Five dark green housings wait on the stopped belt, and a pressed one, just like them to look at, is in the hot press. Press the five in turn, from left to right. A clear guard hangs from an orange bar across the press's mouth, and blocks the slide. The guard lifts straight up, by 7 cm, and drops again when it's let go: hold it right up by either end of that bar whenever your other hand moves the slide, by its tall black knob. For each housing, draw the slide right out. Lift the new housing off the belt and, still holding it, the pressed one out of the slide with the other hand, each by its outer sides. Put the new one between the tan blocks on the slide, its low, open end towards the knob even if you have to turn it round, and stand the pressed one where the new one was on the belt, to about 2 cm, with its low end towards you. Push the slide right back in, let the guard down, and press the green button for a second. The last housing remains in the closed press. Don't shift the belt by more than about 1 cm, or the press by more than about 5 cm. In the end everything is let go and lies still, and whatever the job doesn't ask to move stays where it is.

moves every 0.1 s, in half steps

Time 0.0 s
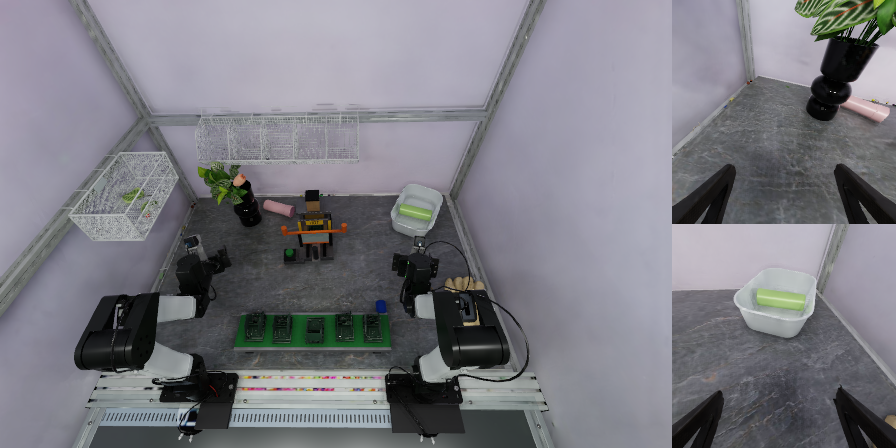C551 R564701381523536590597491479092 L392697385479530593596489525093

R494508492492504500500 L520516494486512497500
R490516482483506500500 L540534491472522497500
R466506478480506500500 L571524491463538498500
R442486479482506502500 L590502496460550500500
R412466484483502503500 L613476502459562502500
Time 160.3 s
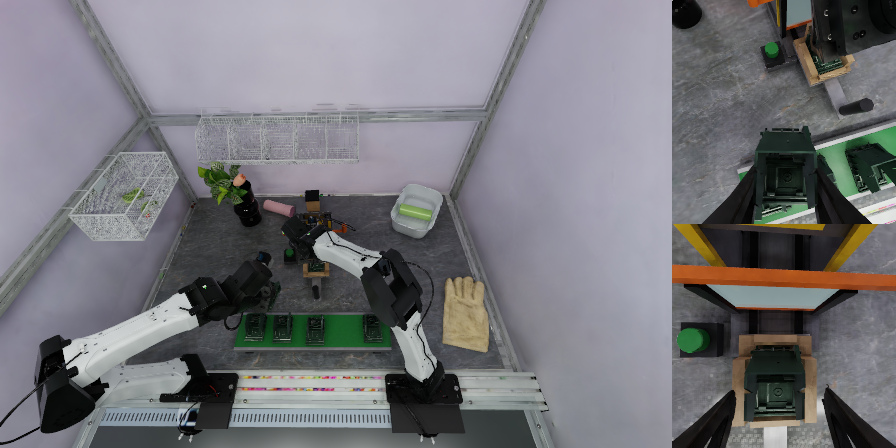C551 R481702382500587549600496508071 L449688341515583554596501472046

R489524509503498506500
R489516509
R489506509
R490502507
R493502504
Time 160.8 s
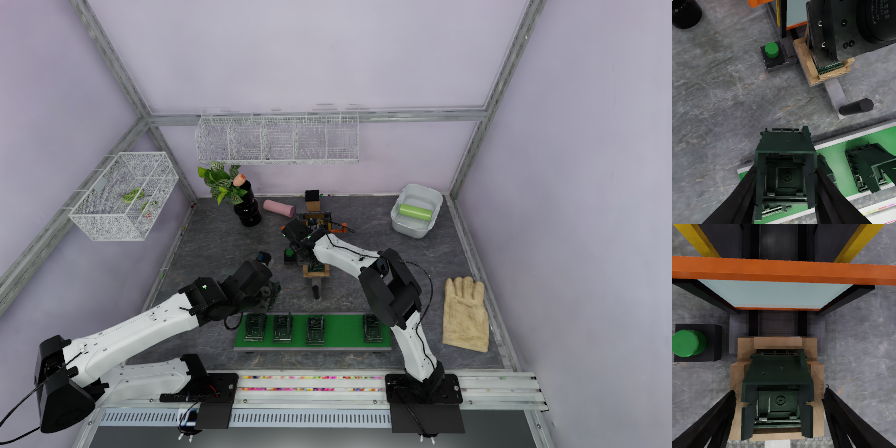C551 R481704383499586550600497508071 L449688341515583554596501472046

R494502503
R494502503
R496504501
R499502501
hold
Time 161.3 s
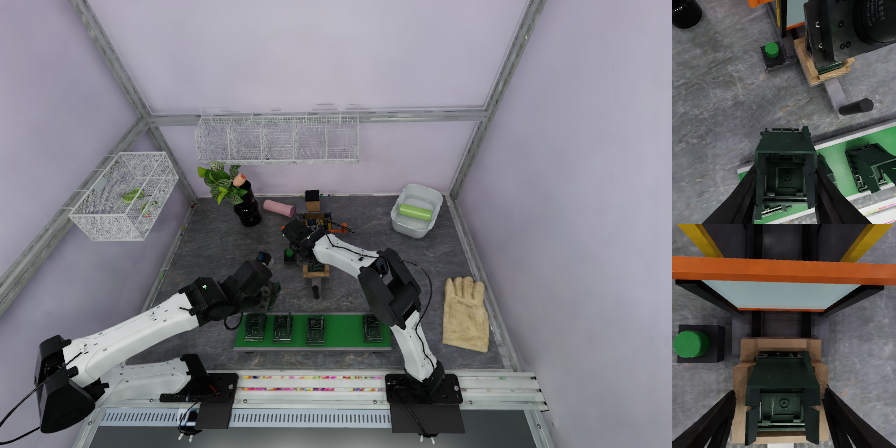C551 R480705383498586550600498508072 L449688341515583554596501472046

hold
hold
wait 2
R500498500500500500460
R500498500500500500460
R500498500500500500460
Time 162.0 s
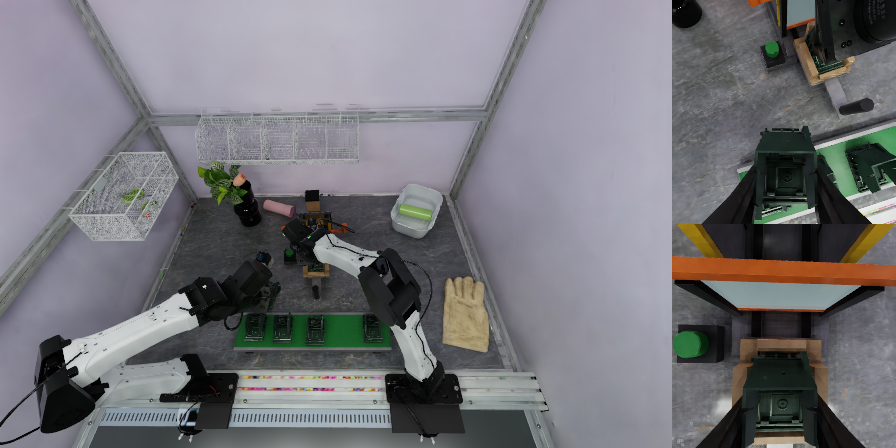C551 R480705383497586550600498509046 L449688341515583554596501472046

R500498500500500500460
R500498500500500500460
R500498500500500500460
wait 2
R501486499
R503474497499500499490
R504450499
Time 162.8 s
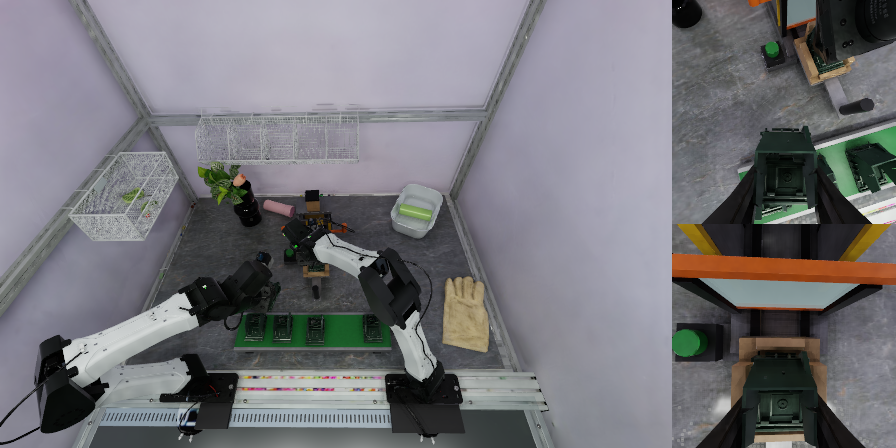C551 R480705383498587550600497509046 L449688341515583554596501472046

R504426499
R513412496
R523406491501502501490
R546414461504504504490
R562418437509506506490
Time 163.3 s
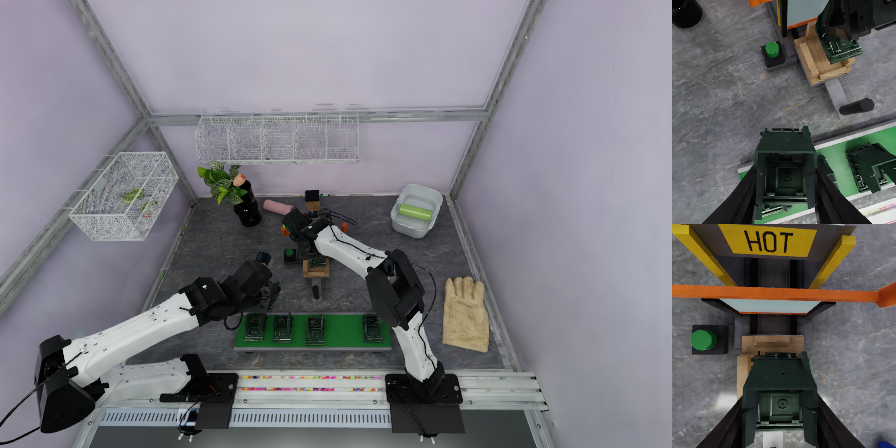C551 R484694381500588548600496508046 L449688341515583554596501472046

R585434393507508504490
R594452370506512503490
R593470351506514500490 L500498503
R585478342506516500490 L501498504
R566480344506516500490 L514496520501494499490
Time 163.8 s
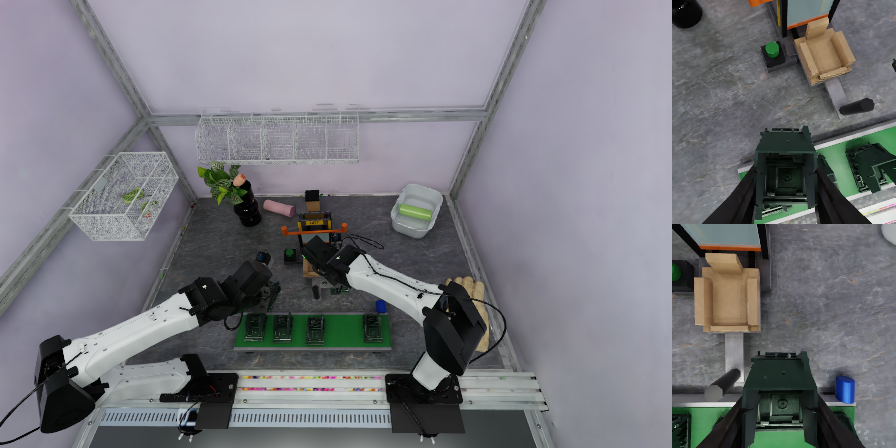C551 R500689355502588547600495506046 L449688341515583554596501472046

R554482351507518501490 L526496537504490499490
R527484372509516503490 L549498565504482499490
R513490390507514504490 L567494588506478497490
R504502431507512507490 L586490609506472497490
R502512460507510507490 L590494619506468497490
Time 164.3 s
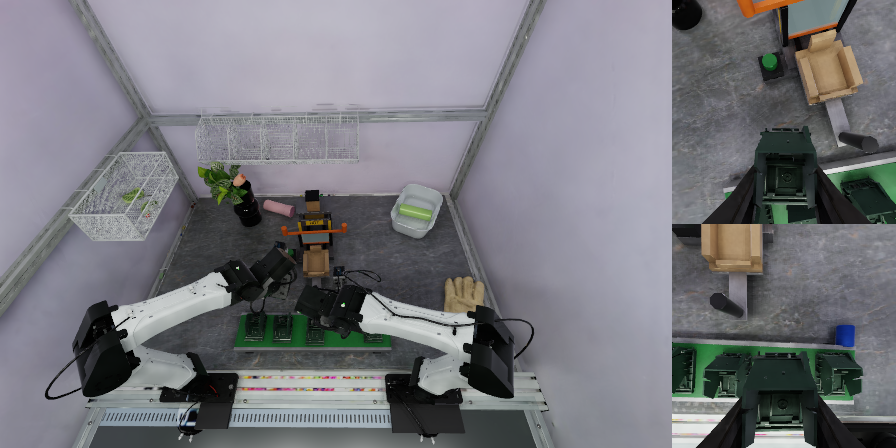C551 R501689327500588548600497506046 L459691353505584553598505482046

R508522486509510506490 L592496624504466499490
R504524499510510507490 L586502621503464500490
R503528503509506506490 L576502608503468500490
R503530506509506506490 L565504597501470501490
R506526506509504503490 L545504572500478500490
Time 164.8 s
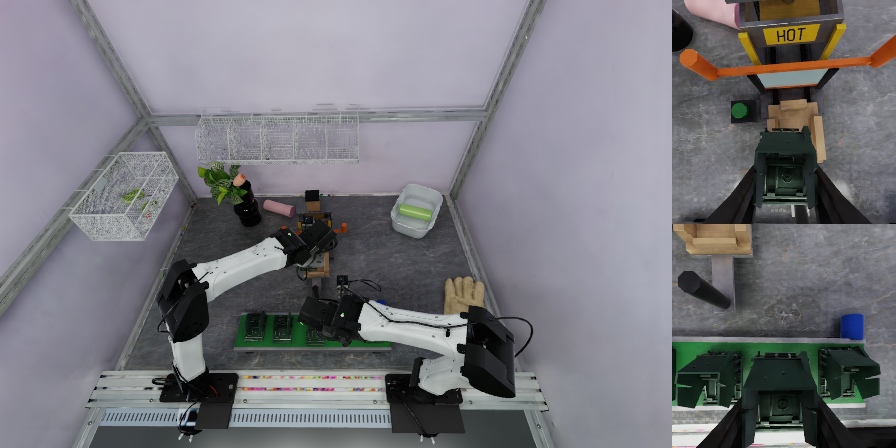C551 R503696326501588548600498503046 L479692376497583556600504500046

R507524504507504501490 L532504556501484499490
R507512504507504501490 L509512528500490500490
R506504506508504500490 L499518516500492503490
R506498506507504499490 L493524510499494504490
R506498506507504499490 L494532511499496504490
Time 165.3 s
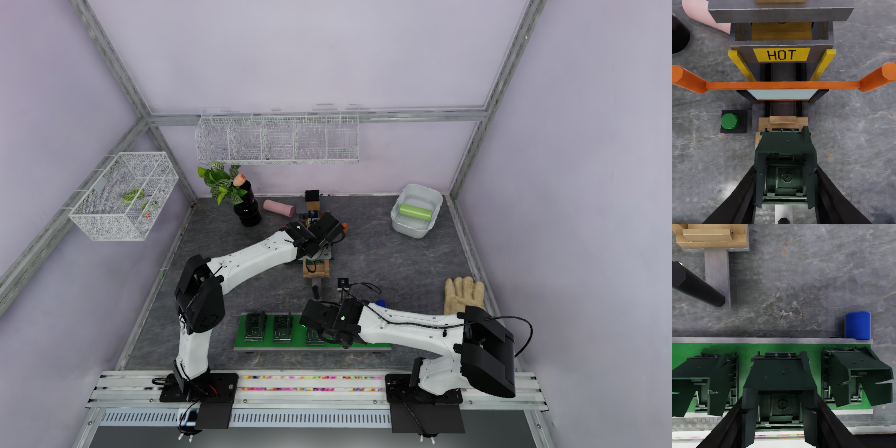C551 R503699326501588548600498502046 L482692380496582556600502505046

R507498504507504499490 L496540510
R507496504507504499490 L496548510
R506498503 L496550510
R504498501 L497548511
R506498500 L497542511
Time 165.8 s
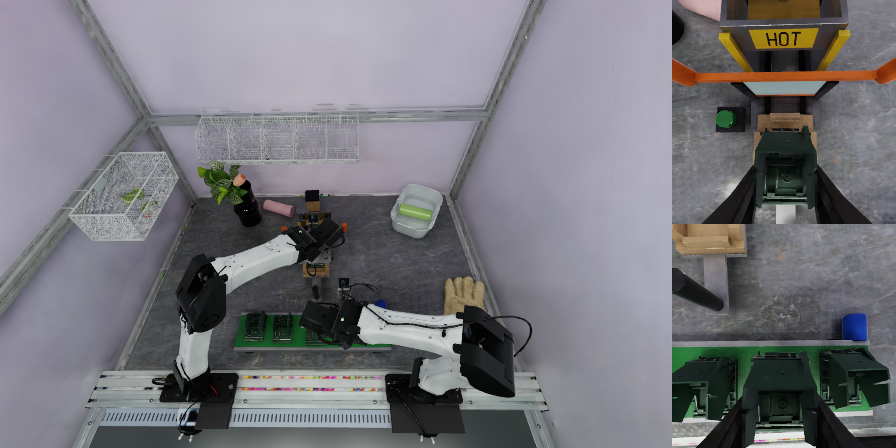C551 R504699326502586551600497501046 L481697379495583556600503505046

L499538513
L499532513
L497528511
L497524511
L496522510
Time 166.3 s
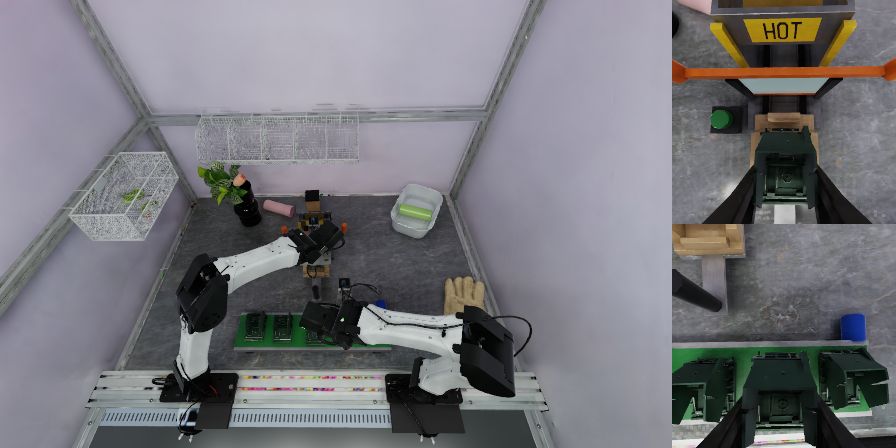C551 R504699326502586551600497500046 L482699380495583556600502505046

L496520510
L496520510
L496518507
L497510506
hold
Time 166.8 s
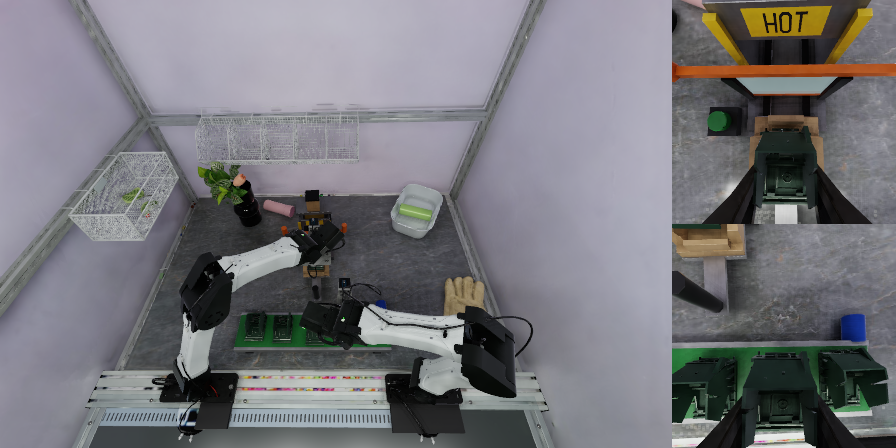C551 R504698326502586551600498500046 L481702381494583555600504506046

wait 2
R499502499 L500500500
R497502500499498501490 L501500501503500497490
R497506500 L500504503
R496510499 L499506501503498494490
R496516499 L499506501
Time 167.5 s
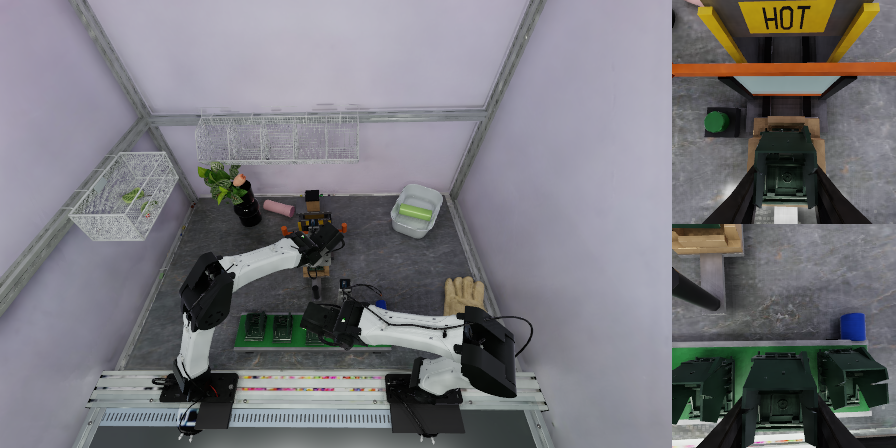C551 R504699326502586551600497500046 L481704381494582556600503506046

R494520500 L501504501
R494524500 L501504501
R492526500 L500506500
R492528500 L500508500
R492530500 L501508499
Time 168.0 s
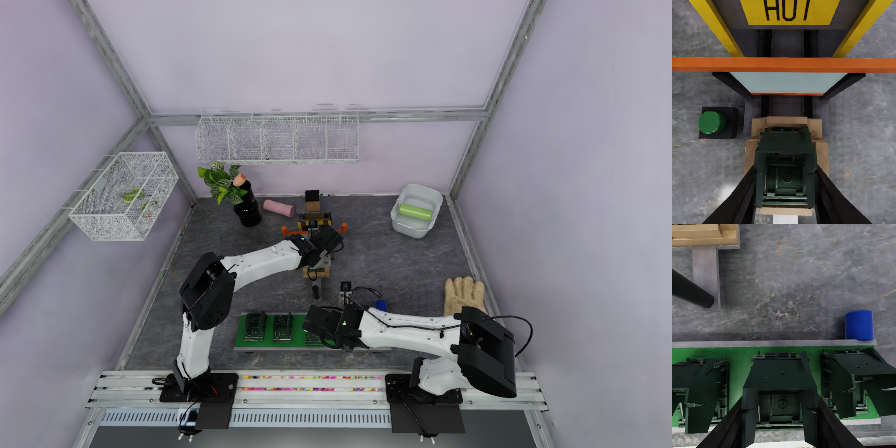C551 R505703326501586551600498500046 L481705381494582557600502507046

R492532500 L501508499
R492530500 L501508499
R492524500 L500508497
R492518500 L500508497
R493514499 L500506497
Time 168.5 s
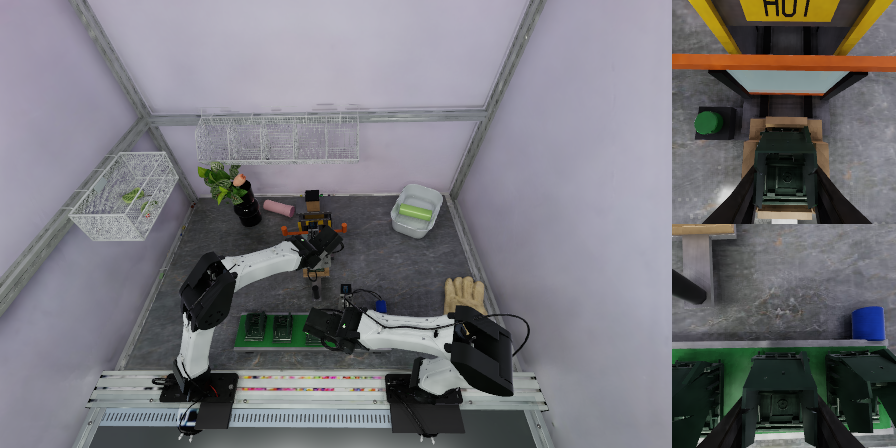C551 R504706326501586552600499500046 L481706382495582557600501507046

R494512500 L500506497
R496512499 L500506497
R496512499 L499506496
R497512500 L499506496
R499510499 L499504496
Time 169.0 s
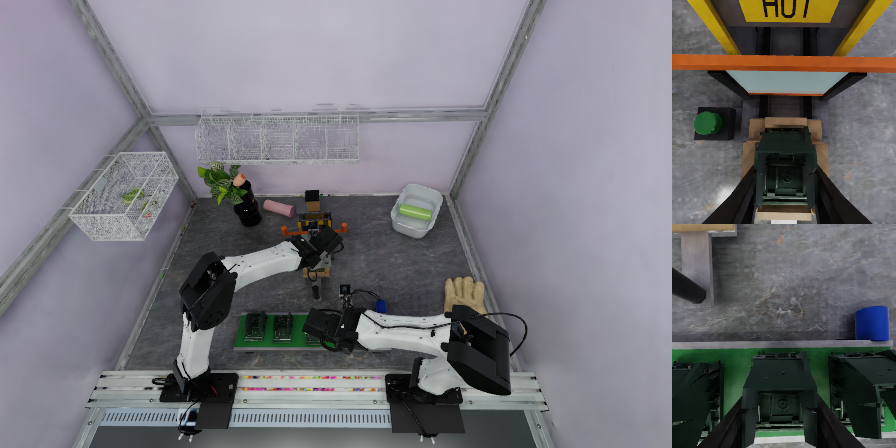C551 R504707326501586551600498501046 L481706382495582558600501507046

R499506499 L499504496
L499504496
L499504496
L499504496
L499504496
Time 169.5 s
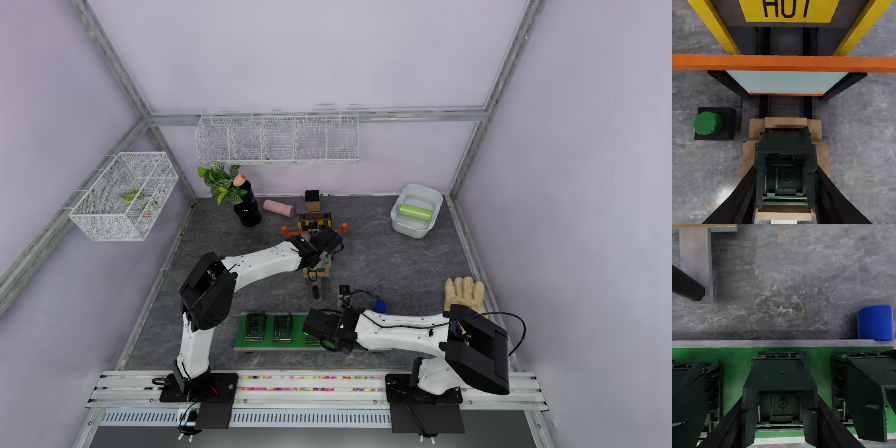C551 R504708326501586551600498501046 L481706382495582558600501507046

L499504496
R500500500500498500519 L499504496
R500498500500498500519 L499504496
R501498499500498500518 L499504496
L499504496
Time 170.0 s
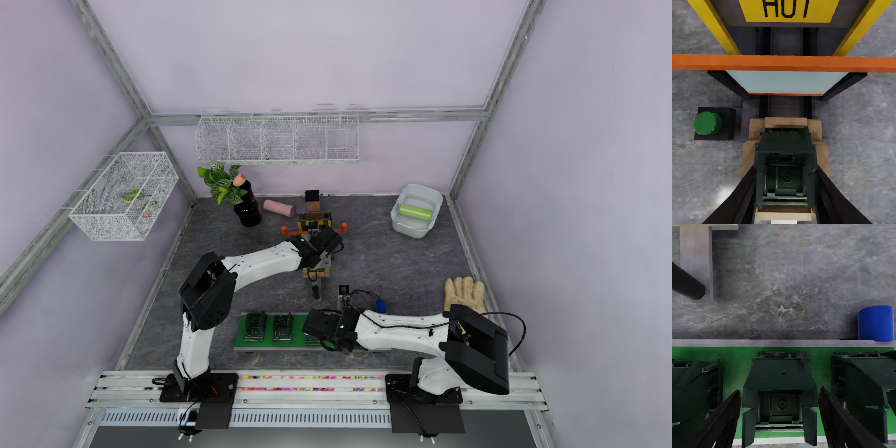C551 R504708326501586551600498502064 L481706382495582558600501507046

R504488499500500497500 L499504496499502501516
R504476499 L499504499499500501516
R504452499 L497504497499500501514
R499426501
R497410503501498504500 L500486500
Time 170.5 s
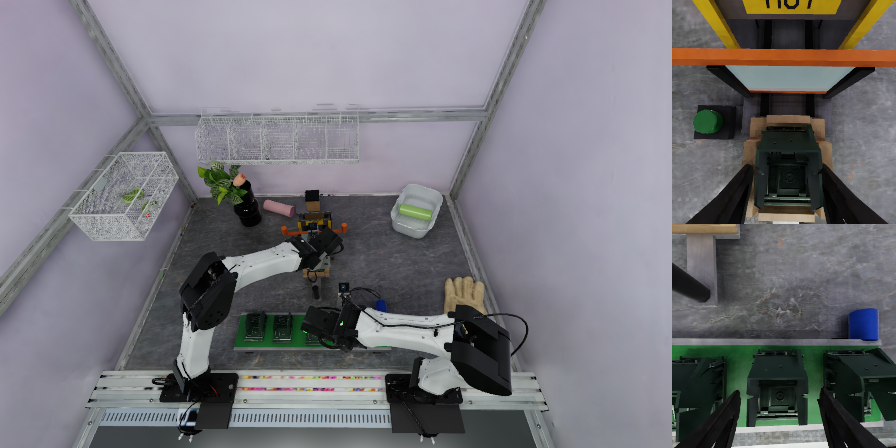C551 R504704326502587550600496502064 L481707381495582557600502507060

R501406501500494503500 L499474499499502501500
R514422522501478504500 L499450499
R523434542501460507500 L500424500
R540446582507442510500 L501394493503500500500
R542456606511426511500 L497376483506498500500
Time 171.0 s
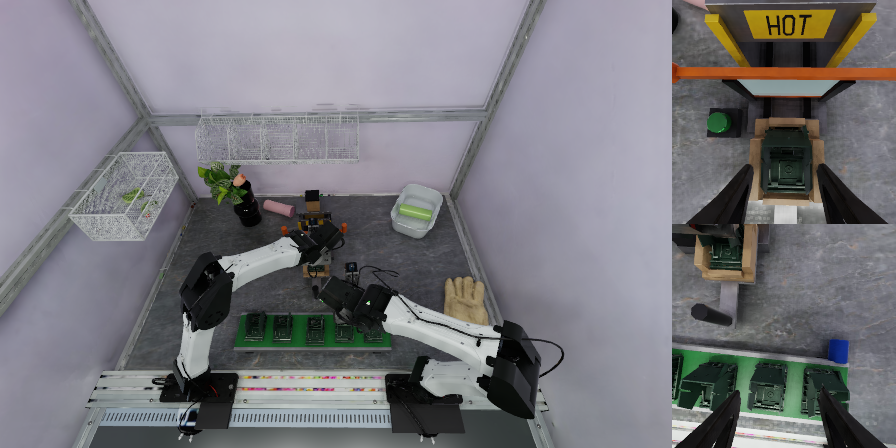C551 R510689335490586551599503515064 L481701381493583556600503507060

R549466638517420508500 L494380452513494498500
R547464661521416507500 L495386425523492497500
R527464678524418504486 L497422385527494498500
R505456689526418505486 L494462366525492500500
R457446687527420510492 L494500363524492501500
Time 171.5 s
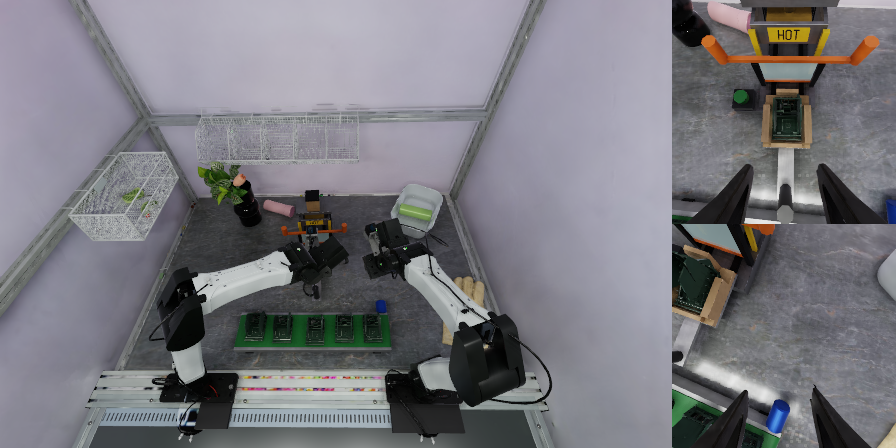C551 R526689369474585546589503545050 L482689362493576564600503508060

R431444679527424512500 L502514373523492497500
R412448655524434512500 L513522395521496493500
R405456637521444513500 L523522414518500487500
R418472601518460510500 L521520464515500484500
R430486577517472508500 L514520503513498484500
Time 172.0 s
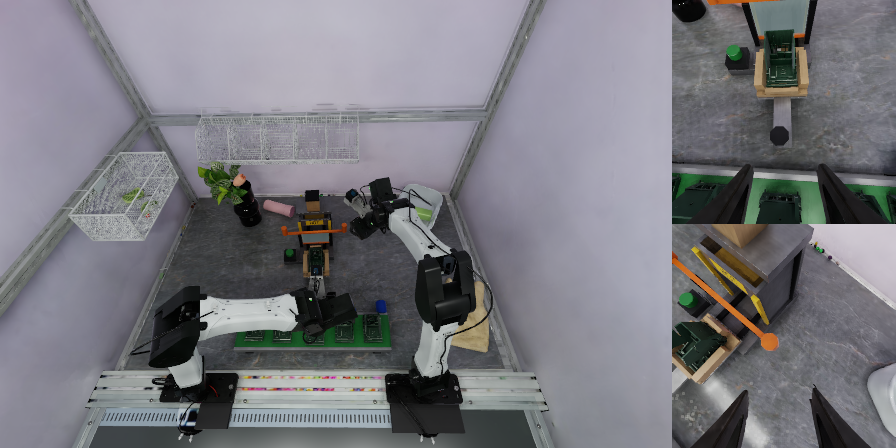C551 R514684399457579544570499571050 L484700342494572569600504504060

R442508547511482508500 L505520538511496489500
R451518539510488507500 L500522551510498493500
R458526534509494508500 L493522550506498500480
R456530533507494507500 L489526540503500506480
R462528527504496507492 L495516523501502507489
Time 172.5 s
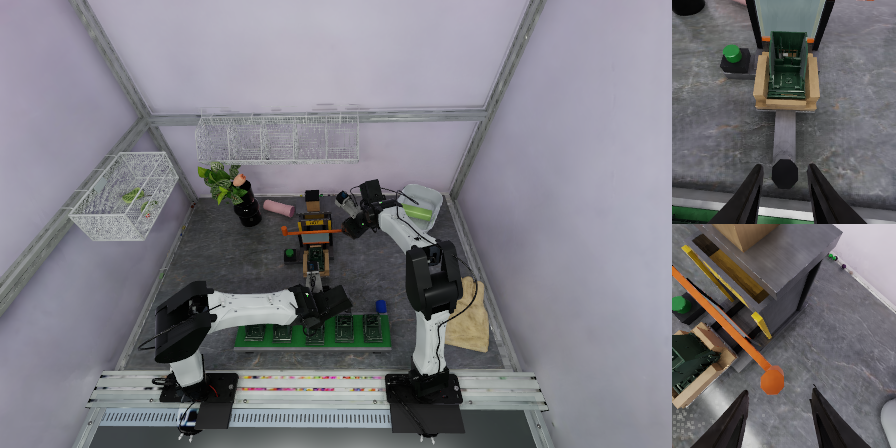C551 R508690404454578543567498575050 L483705349494570571600499509041

R468528519503496506492 L499508510501504507500
R476514516503498506500 L503502503501504504500
R482502513504498507500 L501500501501504504500
R485498510503500506500 L501500501501504504500
R486500509503500506500 L500500500500504506500
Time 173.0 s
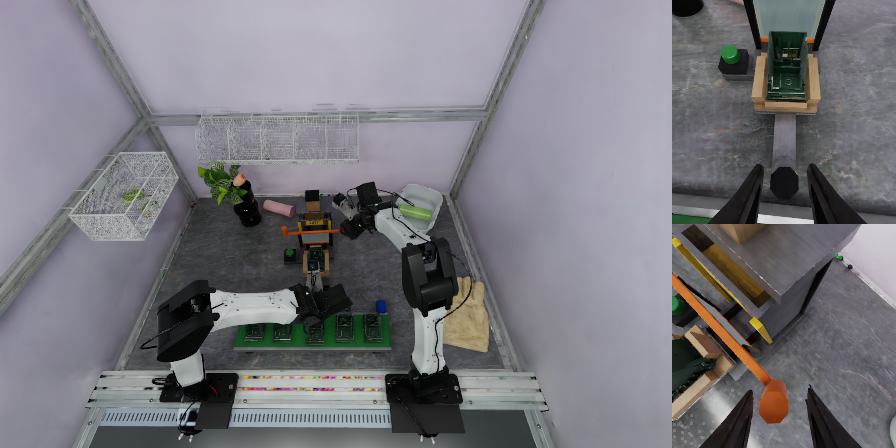C551 R506694405453578542565498576043 L483706351494570571600500508041

R486502506
R486502506
R487504504499500504460
R492502503499500504460
R496500501500500503480
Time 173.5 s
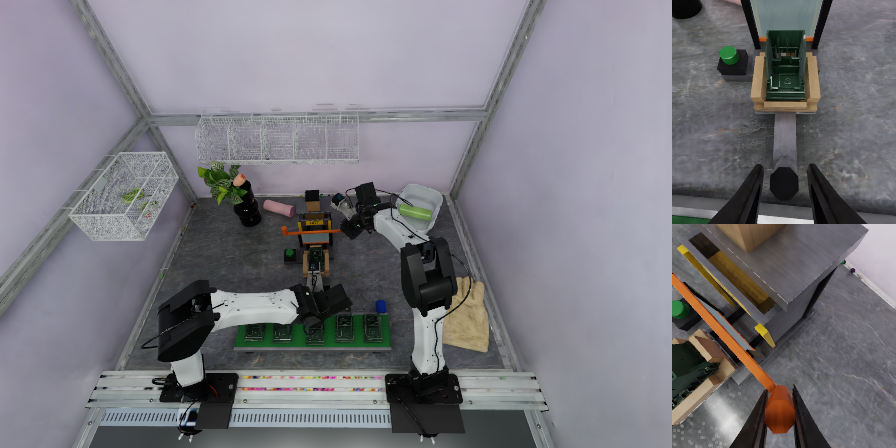C551 R504694406452577542565499576018 L483706351494570571600502507041

R500500506501502501483
R500500506501500501483
R500500506501500501483
R500502503499500501490
R500502500
